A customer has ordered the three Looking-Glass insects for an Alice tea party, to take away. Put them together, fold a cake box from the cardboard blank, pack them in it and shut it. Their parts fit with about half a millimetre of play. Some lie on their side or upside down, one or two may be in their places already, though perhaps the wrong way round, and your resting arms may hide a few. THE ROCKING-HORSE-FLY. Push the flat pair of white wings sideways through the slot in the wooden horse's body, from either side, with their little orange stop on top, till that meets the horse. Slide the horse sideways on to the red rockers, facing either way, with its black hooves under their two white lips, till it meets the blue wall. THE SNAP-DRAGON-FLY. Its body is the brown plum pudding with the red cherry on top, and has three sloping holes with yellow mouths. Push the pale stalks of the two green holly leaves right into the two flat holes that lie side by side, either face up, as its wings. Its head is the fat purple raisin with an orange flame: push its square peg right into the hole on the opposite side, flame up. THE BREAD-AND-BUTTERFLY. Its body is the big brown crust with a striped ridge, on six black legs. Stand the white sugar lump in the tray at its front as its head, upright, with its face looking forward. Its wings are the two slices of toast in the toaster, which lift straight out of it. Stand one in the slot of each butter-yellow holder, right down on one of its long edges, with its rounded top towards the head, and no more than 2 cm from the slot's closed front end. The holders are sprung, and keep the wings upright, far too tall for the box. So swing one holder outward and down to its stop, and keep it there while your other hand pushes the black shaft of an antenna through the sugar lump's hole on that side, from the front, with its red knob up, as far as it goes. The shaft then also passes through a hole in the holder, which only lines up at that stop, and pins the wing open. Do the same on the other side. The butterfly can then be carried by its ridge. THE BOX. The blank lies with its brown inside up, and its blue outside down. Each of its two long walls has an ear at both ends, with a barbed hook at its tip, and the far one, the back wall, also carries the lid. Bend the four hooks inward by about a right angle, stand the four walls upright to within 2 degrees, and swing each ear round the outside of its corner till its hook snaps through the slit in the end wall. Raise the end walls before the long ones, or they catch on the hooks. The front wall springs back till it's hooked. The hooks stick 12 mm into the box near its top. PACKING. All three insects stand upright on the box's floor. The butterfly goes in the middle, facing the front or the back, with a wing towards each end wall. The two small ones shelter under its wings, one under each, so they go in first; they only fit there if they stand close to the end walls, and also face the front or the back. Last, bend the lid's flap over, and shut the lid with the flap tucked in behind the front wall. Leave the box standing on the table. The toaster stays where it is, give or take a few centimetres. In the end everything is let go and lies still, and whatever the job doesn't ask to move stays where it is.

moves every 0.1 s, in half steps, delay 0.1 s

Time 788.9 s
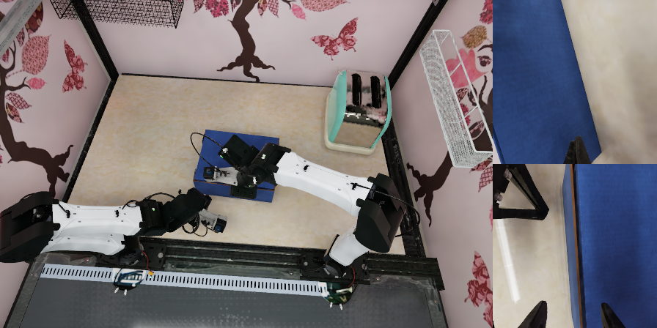C560 R493699341471593523508478597045 L472720340544565562463576447000

R495494510
R497494508
R499494508
R499496508
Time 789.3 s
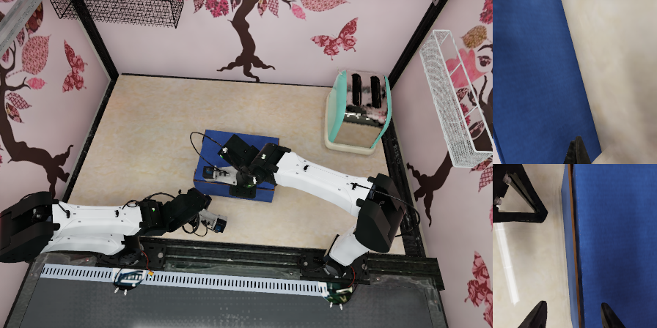C560 R492699341470592524509478597045 L472720340544565562463576447000

R499496508
R499494508
R499496508
R499496508
R499496508
R499496508
R501496508
R498496506
R498496504
R498496504
R498496504
R498496504
R498496504
R498496504
R498496504
R498496502
R498496502
R498496502
R498496502
R500500500
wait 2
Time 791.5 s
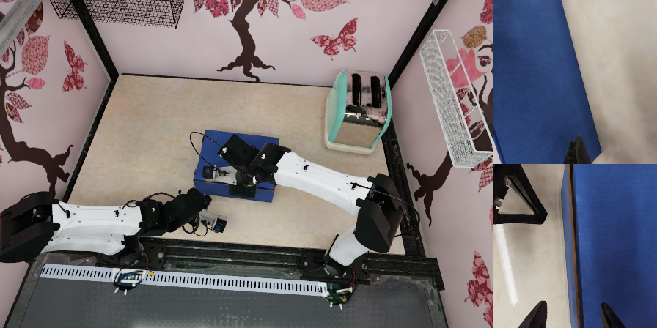C560 R492699342469592524508477597045 L472720340544565562463576447000

hold
hold
R502502498
R504502498
R504502498
R504502498
R504502498
R504502498
R504502498
R504502498
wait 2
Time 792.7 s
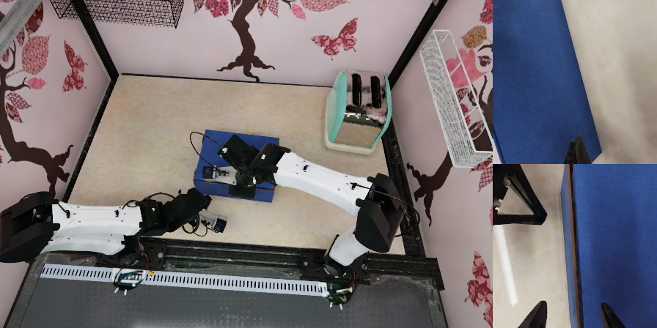C560 R492699342469592524508477597045 L472720340544565562463576447000

hold
R498492502 L500500500
R497484508504500504500 L502500498
R495476512506502506500
R491470517509502507500
R491470515509502507500
R489466515509502509500
R487462517511502511500
R487460517511502511500
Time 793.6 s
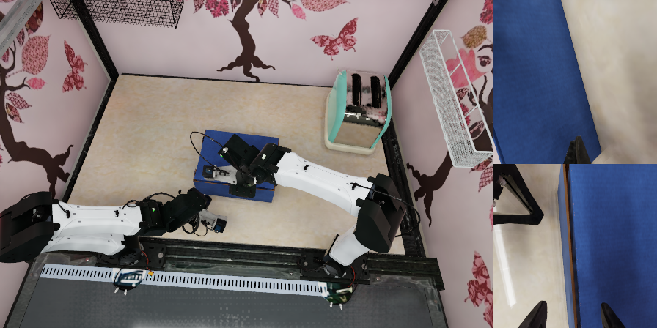C560 R492699343469592526509476597045 L472720340544565562463576447000

R487458519511502513500
R485458519511502511500
R485458519511502511500
R487464517509502509500
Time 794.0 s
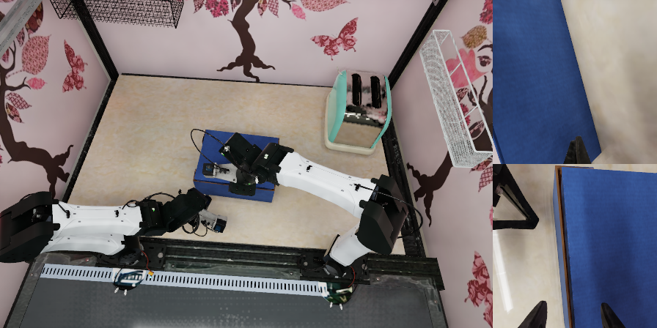C560 R491696344467590529510473596045 L472720340544565562463576447000

R489468513507502510500
R491472511507500508500
R491472511507500508500
R491472509507500508500
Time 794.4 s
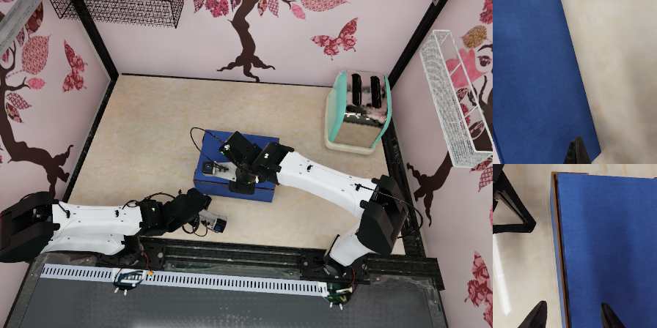C560 R491696345466589530510472595045 L472720340544565562463576447000

R491472509505502508500
R491474509505502508500
R491474509505502508500
R491474509505500508500
R491474509505500508500
R493474509505502508500
R493474509505502508500
R493474509505502508500
R490476507505500508500
R490476507504500506500
R492476507504500506500
R492476507504502506500
R492476507504502506500
R492476507504502506500
R492476507504500506500
R490476507504500506500
